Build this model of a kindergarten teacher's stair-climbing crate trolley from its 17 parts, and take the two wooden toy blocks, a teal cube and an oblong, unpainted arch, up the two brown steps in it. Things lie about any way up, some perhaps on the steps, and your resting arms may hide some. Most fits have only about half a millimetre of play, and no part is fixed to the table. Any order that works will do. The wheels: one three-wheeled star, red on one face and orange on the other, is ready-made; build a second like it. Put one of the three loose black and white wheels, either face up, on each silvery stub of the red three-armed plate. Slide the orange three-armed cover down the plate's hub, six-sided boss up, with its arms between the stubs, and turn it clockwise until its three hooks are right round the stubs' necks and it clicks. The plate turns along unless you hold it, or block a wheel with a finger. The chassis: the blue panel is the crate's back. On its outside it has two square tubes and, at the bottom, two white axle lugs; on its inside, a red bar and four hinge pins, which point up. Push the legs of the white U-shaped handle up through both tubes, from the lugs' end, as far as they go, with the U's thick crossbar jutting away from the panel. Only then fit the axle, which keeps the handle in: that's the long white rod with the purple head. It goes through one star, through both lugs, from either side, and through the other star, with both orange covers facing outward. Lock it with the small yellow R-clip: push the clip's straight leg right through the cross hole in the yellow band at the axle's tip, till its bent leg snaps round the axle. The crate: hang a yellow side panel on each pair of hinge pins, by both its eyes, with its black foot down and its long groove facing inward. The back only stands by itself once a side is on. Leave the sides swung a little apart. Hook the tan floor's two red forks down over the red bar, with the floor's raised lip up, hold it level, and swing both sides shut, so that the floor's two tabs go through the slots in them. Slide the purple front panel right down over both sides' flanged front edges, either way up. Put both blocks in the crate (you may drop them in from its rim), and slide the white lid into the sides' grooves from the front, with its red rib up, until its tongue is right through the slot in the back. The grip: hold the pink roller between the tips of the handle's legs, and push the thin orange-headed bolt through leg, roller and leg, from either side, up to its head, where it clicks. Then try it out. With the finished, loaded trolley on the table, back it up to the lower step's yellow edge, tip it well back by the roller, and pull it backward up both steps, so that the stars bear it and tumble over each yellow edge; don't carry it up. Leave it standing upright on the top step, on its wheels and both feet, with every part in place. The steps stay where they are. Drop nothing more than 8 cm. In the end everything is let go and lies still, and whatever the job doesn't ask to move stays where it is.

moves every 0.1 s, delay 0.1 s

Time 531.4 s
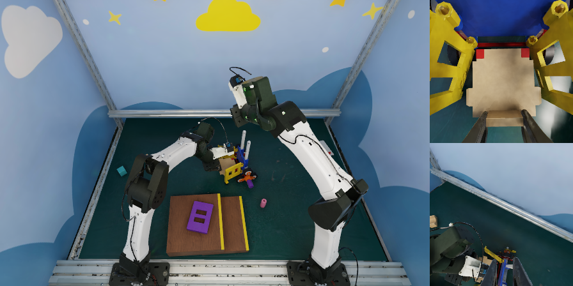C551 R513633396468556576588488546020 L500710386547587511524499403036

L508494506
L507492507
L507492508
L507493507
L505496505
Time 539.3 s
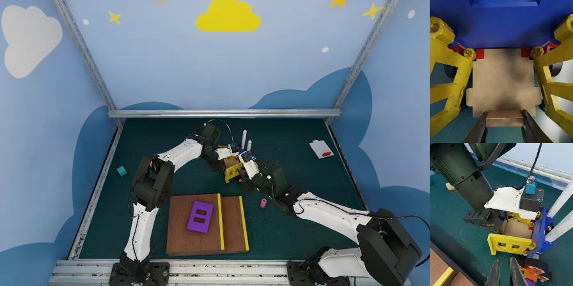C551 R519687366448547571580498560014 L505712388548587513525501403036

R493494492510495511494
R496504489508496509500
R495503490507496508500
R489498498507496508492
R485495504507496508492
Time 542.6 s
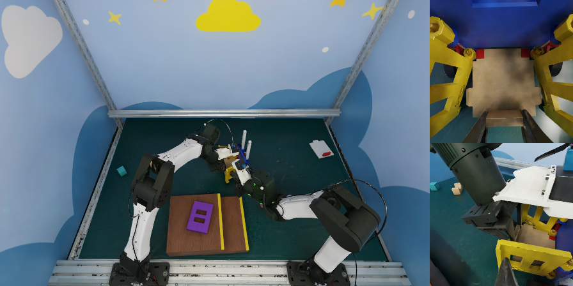C551 R510698371439533572577501564000 L505712388548587513525501403036

R496503512
R498504508
R500505507
R501507507
R501508507
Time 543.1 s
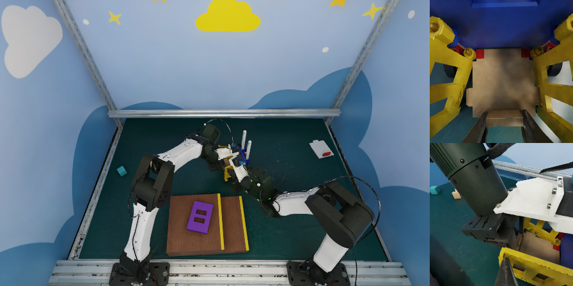C551 R507697373438532572576502565000 L505712388548587513525501403036

R501508507499502498500
R502508507499502497500
R502508508499502497500
R501508508499501497500
R502508508499501497500
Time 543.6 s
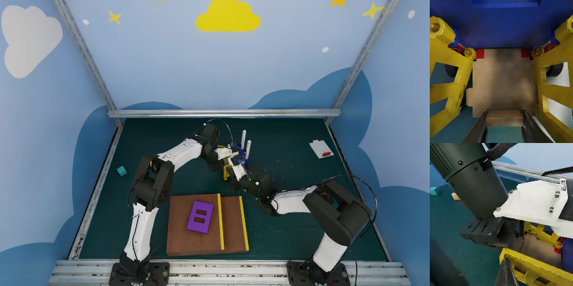C551 R506697375438532572576502565000 L504712388548587513526501403036

R503508507499502497500 L502501498
R504508506499502497500 L503501498
R504508506499502497500 L503501498
R504508506499502497500 L503501498
R504508506499502497500 L503500498
R504508506499502497500 L502501498
R503508505499501498500 L502501498
R503508505499501498500 L502501498
R503508506499502498500 L502501498
R504508506499502497500 L502501498
R504508506499502497500 L502501498
R503508505499501497500 L502501498
R502505504499501499500 L502501498
R500502502500500500500 L502501498
R501502503 L502501498
R501503505500501499500 L502501498
R501504506 L502501498
R502505507499502498500 L502501498
R502506508 L502501498
R502507509499502498500 L502501498
R502507509499502497500 L502501498
R503508509499502497500 L503501497
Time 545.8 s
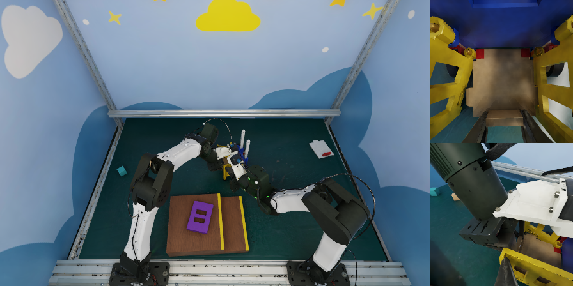C551 R505697375438531572576502565000 L503712389548587514527501404036

R503508508499502497500 L504501496
R504508508499502497500 L504501496
R504508507499502497500 L504501495
R504508507499502497500 L504501495
R504508507499502497500 L504501495
R504508507499502497500 L504501495
R504508507499502497500 L504501495
R504508507499501497500 L504501495
R504508507499501497500 L504501495
R504508507499502497500 L504501495
R503508507499502497500 L504501495
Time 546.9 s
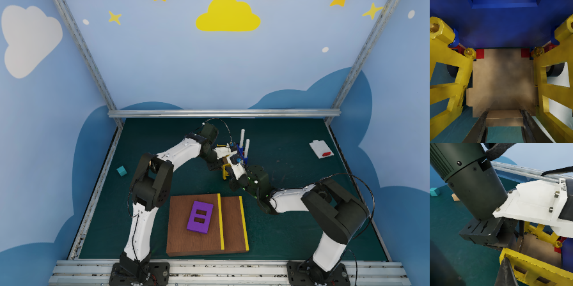C551 R505697376437531571576502565000 L503712389547587514527501404036

R504508507499502497500 L504501495
R504508507499502497500 L505501495
R502505505499501498500 L504501495
R500502502500500500500 L504501495
R500502503500501499500 L505501495
R501503505 L505501495
R501504507 L504501495
R501505508499502498500 L505501495
R501506508 L505501495
R502507509499502497500 L505501495
R502507509499502497500 L505501494
R502508510499502497500 L505501494
R503508509499502497500 L506501493
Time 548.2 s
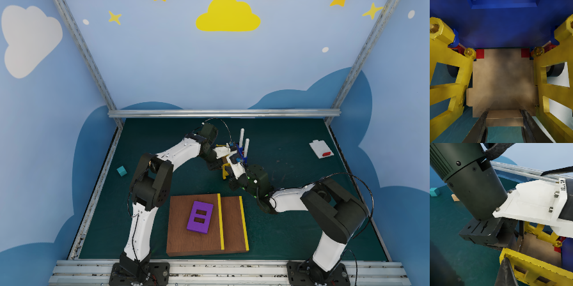C551 R505697376437531571576502565000 L503712390547587515527502404036

R503508509499502497500 L506501493
R504508508499502497500 L507501492
R504508508499502497500 L507501491
R504508507499502497500 L507501491
R504508508499502497500 L507501491
R504508508499502497500 L507501491
R504508508499502497500 L507501491
R504508507499502497500 L507501491
R504508507499502497500 L507501491
R504508507499502497500 L507501491
R504508507499502497500 L507501491
R504508507499502497500 L507501491
R504508508499502497500 L504501496498501501490
R504508507499502497500 L501500499498500502490
R504508507499502497500 L501500499
R504508506499502497500 L502500498496501502490
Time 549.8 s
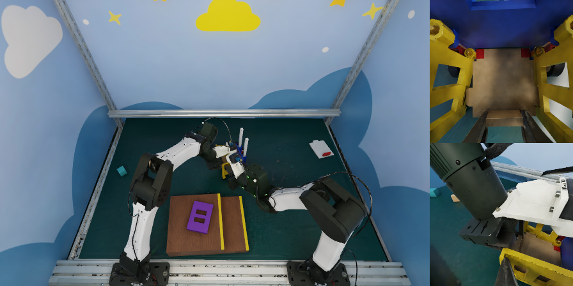C551 R504697377438531572576502565000 L502712391546587516528503404036

R505508506499502497500 L502499497496501503490
R505508505499502497500 L501500497496501501490
R505508503499502497500 L500501496497500499490
R505508503498501497500 L500502496498500497490
R505508503498501497500 L500503495498500496490
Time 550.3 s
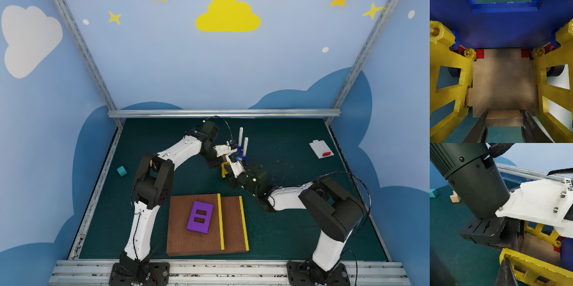C551 R504697378438531572576502565000 L502712391544588515528502404036

R505508502498501497500 L499504495498500495490
R505508502498502498500 L499504495499500495490
R505508502498502498500 L499504495499501495490
R505508502498502498500 L499504495499501495490
R505508501498502498500 L499505495499501495490
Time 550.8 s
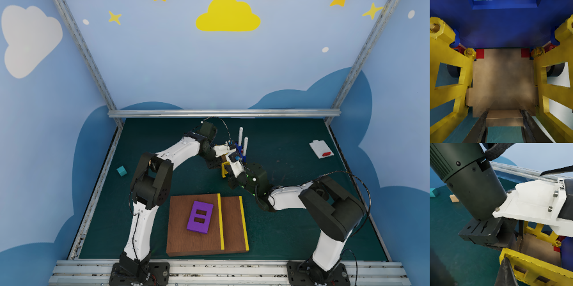C551 R504697378438531572576501565000 L502712391548586515528501404036

R505508501498502498500 L499505495499501495490
R505508501498502498500 L501504494499501497490
R505508501498502498500 L502504493498502498490
R505507501498502498500 L502503494498502500490
R505507501498502498500 L502503494498502501490
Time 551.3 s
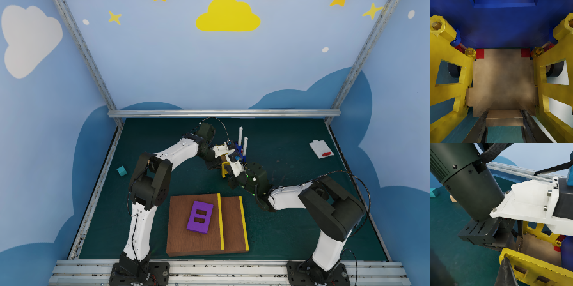C551 R504697378438531572576501565000 L502712391550585516529501404036

R505507501498502498500 L502502494497502501490
R505507501498502498500 L502502494497502502490
R505507501499502498500 L502501494497502503490
R504507500498502498500 L502501494497502503490
R504507500498501498500 L502501494497502503490
R504507500 L502501493497502502490
R504507500 L501501494
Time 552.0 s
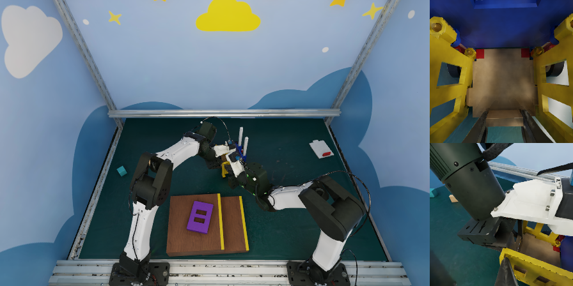C551 R504697378438531572576501565000 L502712392548586515529501404036

R503507500 L501502494
R503507500 L501502494
R503507500 L501501494
R503507500 L501501494
R503507500 L502501495
R503507499 L502501495
R503507500 L502501495
R503507500 L501501495
R503507500 L501501495
R503507500 L501501496
R503507500 L501501496
R503507500 L502501495
R503507500 L501501495
R503507500 L501501496
R502505501499501499500 L501501495
R500502502 L501501495
R500504503 L501501495
R500505503 L501501496
R500506504 L501501495
R501507505499501498500 L501501495
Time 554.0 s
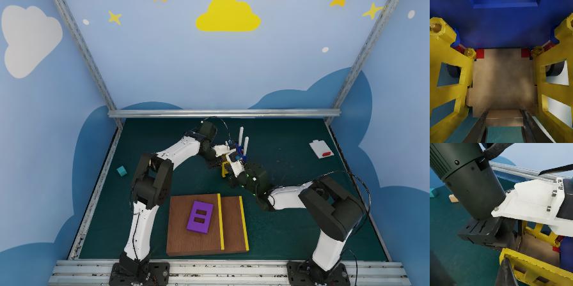C551 R504697378438531572576501565000 L502712392547587515528501404036

R501507504 L502501495
R501507504 L502501495
R501507504498501498500 L502501495
R501507504 L502501494
R502507504498501498500 L502501494
R502507503498501498500 L503501494
R502507503498502498500 L503501494
R502507503498502498500 L503501494
R502507504498502498500 L503501494
R502507504498502498500 L503501494
R502507503498502498500 L503501494
R502507503498502498500 L503501494
R502507504498502498500 L503501494
R502507504498502498500 L501501497499500500490
R502507504498502498500 L500501500500500500490
R502507503498502498500 L499501501
R502507503498502498500 L498501502
R502507503498502498500 L498501501500499500514
R502507503498502498500 L498501501500499500509
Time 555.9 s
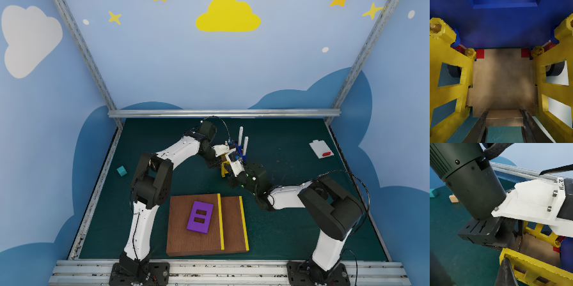C551 R504697379438531572576501565000 L502712392547587515528502404036

R502507503498502498500 L498501501500499500508
R503507503498502498500 L501502496
R503507503498502498500 L501502496
R503507503498502498500 L501502496
R503507503498502498500 L501502497
R503507503498502498500 L499499496
R503507503498502498500 L497496496
R503507503498502498500 L495492495
R503507503498502498500 L493488495
R503507503498502498500 L490482493
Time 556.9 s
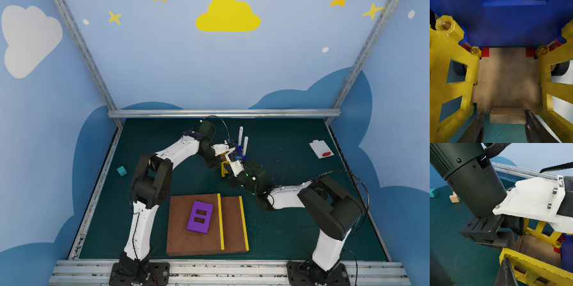C551 R504697379437531571575501566000 L501712393546587517529503404044

R503507503498502498500 L487476493
R504507503498502498500 L489477493
R504507503498502498500 L491478494
R504507502499502498500 L494479497
R504507502499502498500 L495480498502500497500
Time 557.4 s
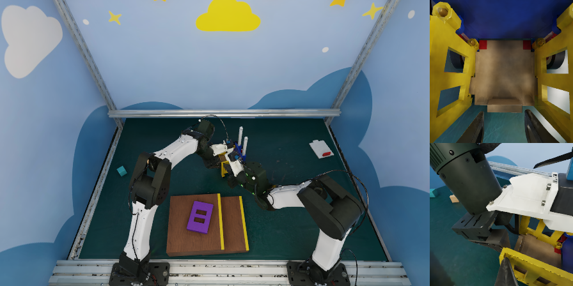C551 R504697379437531571575502566000 L499711392545588514529501404043

R504506502499502498500 L495480498502500497500
R504507502498502498500 L496480498502500497500
R504507502499502498500 L496480498501500497500
R504507502499502498500 L496480498501500497500
R504506502499502498500 L496480498501499497500
R504506502498502498500 L496480499502500497500
R504507502498502498500 L496480499502500497500
R504506502498502498500 L496480499502500497500
R504507502498502498500 L496480499502500497500
R504507502498502498500 L500500500500500500500
R504506502498502498500
R504507502498502498500
R504507502498502498500
R504507502498502498500 L497498500
R504507502498502498500 L494497499
R504507502499502498500 L490495498
R504507502498502498500 L487494497
R504507502498502498500 L484488496
R504506502498502498500 L481482495
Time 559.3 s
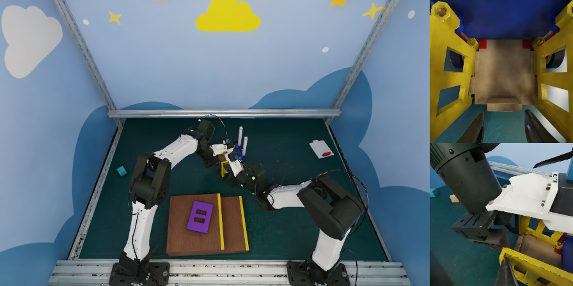C551 R503697379437531571575501566000 L498711392544588514528501404043

R505507502498502498500 L480478495500499500467
L481469507505497498467
R495490496502498502500 L485465520510495496482
R493488496503498503500 L487466525512494495500
R494488496503498503500 L490470528512493495500
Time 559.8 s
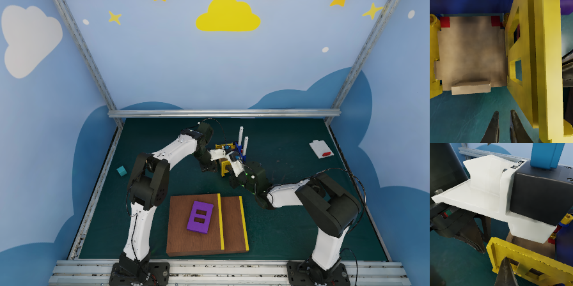C551 R506702381442537572578501563000 L495711382541591501522491403011

R495489497503498503500 L490473529512493495500
R495489497503498502500 L490474530513493495500
R496489498503498502500 L490473531513493495500
R497491498503499502500 L492475529513493495500
R498494499 L494482526511494496500
